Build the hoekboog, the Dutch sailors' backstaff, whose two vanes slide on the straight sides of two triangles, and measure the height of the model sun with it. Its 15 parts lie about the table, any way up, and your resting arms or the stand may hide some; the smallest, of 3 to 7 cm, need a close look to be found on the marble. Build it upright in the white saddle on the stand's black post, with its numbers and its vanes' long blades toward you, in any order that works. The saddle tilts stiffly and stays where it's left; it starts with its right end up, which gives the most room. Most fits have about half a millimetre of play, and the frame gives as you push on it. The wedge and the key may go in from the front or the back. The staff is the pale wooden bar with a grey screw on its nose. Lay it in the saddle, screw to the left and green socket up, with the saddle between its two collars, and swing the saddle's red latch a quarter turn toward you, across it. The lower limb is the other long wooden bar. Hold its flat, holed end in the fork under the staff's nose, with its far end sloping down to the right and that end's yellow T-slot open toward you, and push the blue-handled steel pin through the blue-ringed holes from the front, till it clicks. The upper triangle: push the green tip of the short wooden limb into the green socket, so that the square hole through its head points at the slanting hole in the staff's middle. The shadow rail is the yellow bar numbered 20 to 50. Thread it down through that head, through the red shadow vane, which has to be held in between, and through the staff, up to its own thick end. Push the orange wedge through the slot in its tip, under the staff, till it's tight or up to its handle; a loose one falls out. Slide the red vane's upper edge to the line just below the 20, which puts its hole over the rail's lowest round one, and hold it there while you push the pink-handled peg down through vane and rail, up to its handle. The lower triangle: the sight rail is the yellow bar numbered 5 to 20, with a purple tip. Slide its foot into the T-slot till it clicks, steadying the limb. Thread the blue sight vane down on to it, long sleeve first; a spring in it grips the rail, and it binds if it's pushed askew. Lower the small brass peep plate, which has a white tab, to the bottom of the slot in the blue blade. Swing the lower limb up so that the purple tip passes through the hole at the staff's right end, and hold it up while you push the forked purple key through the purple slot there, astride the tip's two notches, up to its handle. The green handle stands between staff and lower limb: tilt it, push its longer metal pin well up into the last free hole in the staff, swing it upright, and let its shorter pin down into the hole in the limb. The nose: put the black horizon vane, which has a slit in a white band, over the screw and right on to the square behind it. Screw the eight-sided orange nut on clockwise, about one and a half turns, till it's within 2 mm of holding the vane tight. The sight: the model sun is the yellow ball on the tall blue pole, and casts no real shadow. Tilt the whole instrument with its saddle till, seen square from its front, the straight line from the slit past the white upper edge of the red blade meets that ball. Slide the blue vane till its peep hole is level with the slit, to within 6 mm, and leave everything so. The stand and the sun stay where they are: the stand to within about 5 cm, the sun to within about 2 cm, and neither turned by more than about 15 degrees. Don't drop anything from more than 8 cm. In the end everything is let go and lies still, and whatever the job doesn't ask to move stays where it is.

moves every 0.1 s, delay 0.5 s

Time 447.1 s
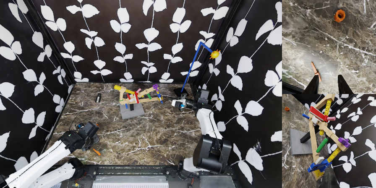C550 R544654373413517547519424563000 L429699322499595531579482559032

R497499497499497503500 L491507487494496504500
R498500498499498503500 L491505489494497505500
R499501498498498502500 L491505490495498505500
R499503499 L491504490495498505500
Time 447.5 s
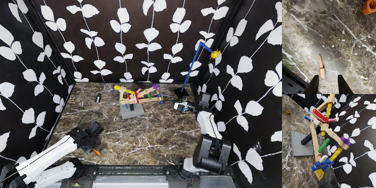C550 R545655371412512545521424561000 L429704317493598516566492575032

R500503500 L491503490495499504500
R500503501 L492503491496499504500
R501502502 L494503493497499503500
R501501502 L496502496
